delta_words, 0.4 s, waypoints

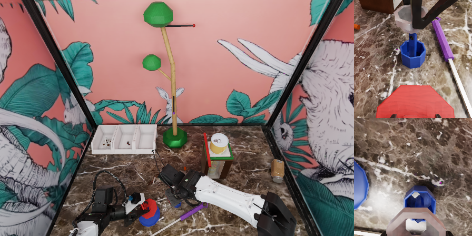R -14 771 298, -18 95 26, 83 1 55, 45. L -142 792 254, 84 46 29, 33 0 -94, 29. Camera 882, -1 71 70, 100 1 0

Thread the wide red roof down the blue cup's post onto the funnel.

R right 4 down 11 away 1 cw 3 tipright 1 close 45 L close 29
